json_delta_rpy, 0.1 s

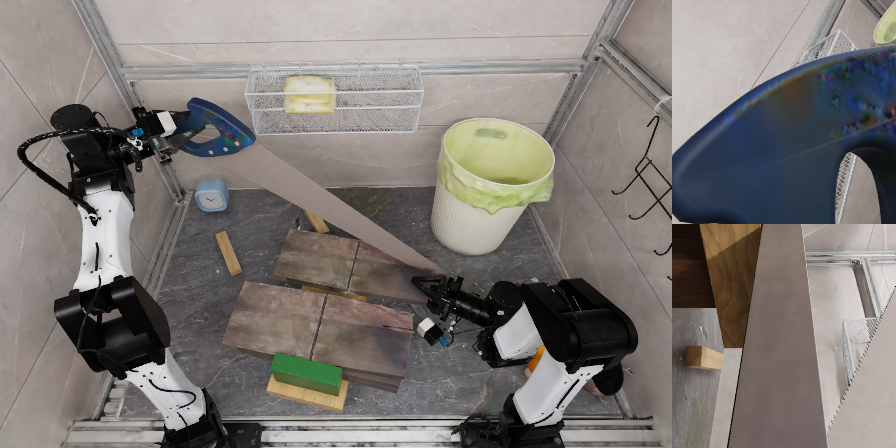R 293 -136 149, 48 88 0, 1 -1 100, 19. L 453 310 479, 54 -84 4, -54 -38 -75, 27. Camera -134 34 876, 64 1 -77, 0 -100 -2

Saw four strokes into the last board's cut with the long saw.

{"right": {"grip": 0.00}, "left": {"position": {"x": -5.3, "y": -22.6, "z": -13.1}, "rotation": {"roll": -0.3, "pitch": -0.1, "yaw": 0.3}, "grip": 0.00}}
